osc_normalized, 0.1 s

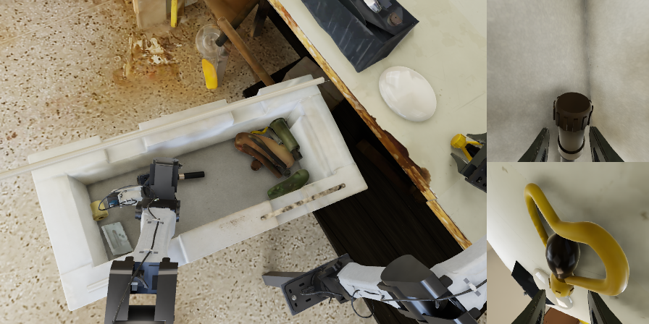R 179 -497 538, 62 -25 -74, -49 61 -62, 44. L 413 95 169, 52 6 -85, 85 -13 51, 41. Camera 176 101 1095, 21 -27 -94, -38 -91 18

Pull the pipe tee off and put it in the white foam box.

[-0.019, 0.021, 0.053, -0.024, -0.014, 0.002, 0.04, 0.003, 0.016, 0.117, 0.003, 0.009, 0.002, 0.08]
